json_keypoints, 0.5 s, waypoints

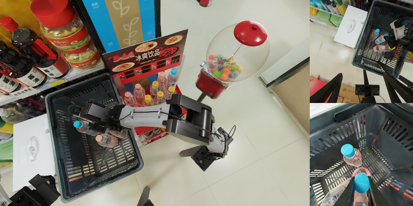R 449 105 191, 56 41 -73, 59 -81 0, 28. L 276 280 424, 44 2 -90, 3 -100 0, 92. Camera 140 3 830, 28 -24 -93, -66 -75 0
{"right": {"points": [381.9, 56.1, 277.6, 434.3, 124.4, 190.6, 462.8, 85.6, 190.6]}, "left": {"points": [223.6, 278.3, 531.5, 278.0, 224.2, 423.5, 274.4, 336.3, 423.8]}}

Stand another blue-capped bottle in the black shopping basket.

{"right": {"points": [381.4, 59.0, 274.2, 438.2, 121.4, 187.3, 457.4, 95.2, 187.1]}, "left": {"points": [223.5, 278.3, 531.7, 278.0, 224.2, 423.7, 274.4, 336.3, 424.0]}}
